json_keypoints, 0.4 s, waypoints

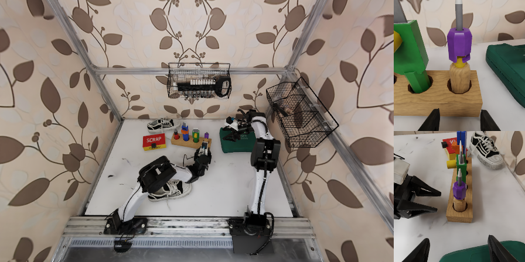R 472 -213 157, 10 85 -52, 99 -13 -2, 68. L 420 -93 70, 96 -19 -22, -20 -98 -4, 44. Camera -123 -57 912, 63 1 -77, 1 -100 -1
{"right": {"points": [459.8, -314.9, 219.4, 428.1, -207.4, 158.0, 515.4, -218.4, 156.7]}, "left": {"points": [305.0, -70.6, 96.2, 413.5, -124.0, 68.4, 426.1, -61.7, 70.6]}}

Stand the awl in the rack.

{"right": {"points": [459.9, -314.9, 219.4, 428.2, -207.4, 158.1, 515.3, -218.4, 156.6]}, "left": {"points": [274.9, -66.1, 144.7, 385.7, -117.9, 123.2, 396.6, -54.7, 123.0]}}
